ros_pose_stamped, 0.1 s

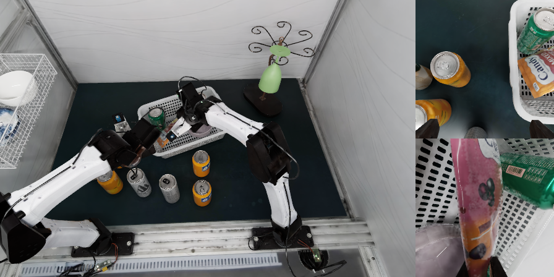R 429 27 125, 46 34 -82, 52 64 56, 13. L 264 194 204, 60 25 -76, 37 -93 -1, 85. Camera -151 -40 892, 54 -2 -84, -4 -100 0
right_pose: {position: {x: 0.4286, y: 0.0270, z: 0.1254}, orientation: {x: 0.337, y: 0.892, z: 0.254, w: 0.163}}
right_gripper: {position: 0.0133}
left_pose: {position: {x: 0.2636, y: 0.1942, z: 0.2037}, orientation: {x: -0.922, y: -0.175, z: -0.338, w: 0.071}}
left_gripper: {position: 0.0848}

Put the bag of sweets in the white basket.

right_pose: {position: {x: 0.4305, y: 0.0284, z: 0.1256}, orientation: {x: 0.334, y: 0.894, z: 0.252, w: 0.158}}
right_gripper: {position: 0.0296}
left_gripper: {position: 0.0859}
